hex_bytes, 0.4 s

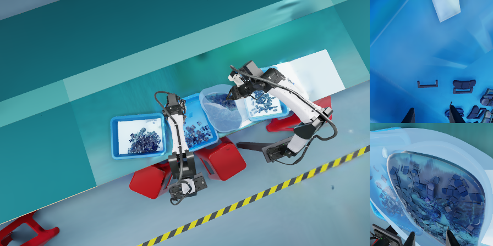R 245 806 222, -43 89 -14, 86 45 25, 30. L -47 924 113, 1 100 -4, 93 -2 -36, 33. Camera 971, 0 99 11, 100 0 0

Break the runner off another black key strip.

7C7351986C356BC774AC978B99B85D7F3807802A47
